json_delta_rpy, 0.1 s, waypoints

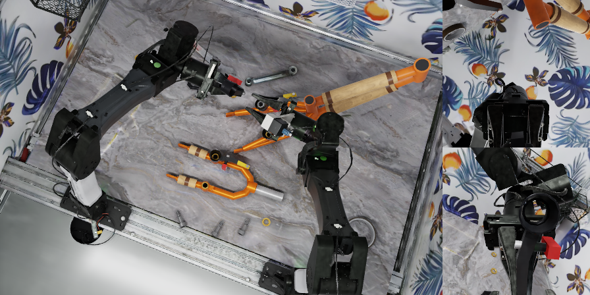R 357 -31 287, 13 99 2, 83 -12 54, 33. L 386 22 255, 1 -97 -24, 85 -12 52, 10. Camera 15 -73 1181, 23 8 -97, 35 -94 0

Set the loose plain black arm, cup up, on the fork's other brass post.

{"right": {"position": {"x": 1.8, "y": -1.6, "z": -3.3}, "rotation": {"roll": -0.2, "pitch": 0.2, "yaw": -0.6}, "grip": 0.34}, "left": {"position": {"x": -3.4, "y": -1.5, "z": 7.6}, "rotation": {"roll": -0.9, "pitch": -1.0, "yaw": -1.5}, "grip": 0.00}}
